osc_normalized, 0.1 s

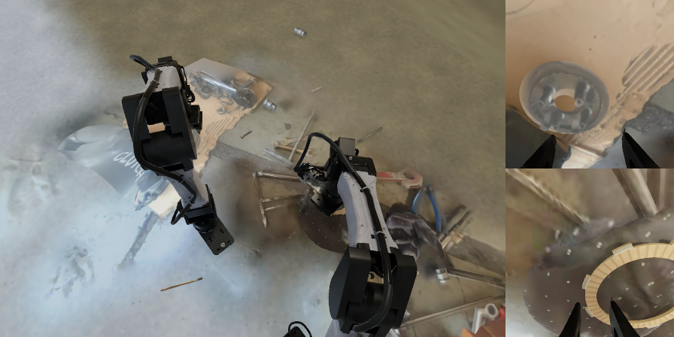R 298 50 48, 0 -2 -100, 99 10 0, 25. L 115 487 70, 1 -1 -100, 82 -58 1, 62. Camera 0 0 812, 24 32 -92, 79 -61 0

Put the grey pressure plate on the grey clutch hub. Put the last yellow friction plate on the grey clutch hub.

[-0.004, -0.001, -0.016, 0.000, 0.000, 0.000, 0.43, -0.003, -0.011, -0.029, -0.007, 0.004, -0.029, -0.36]
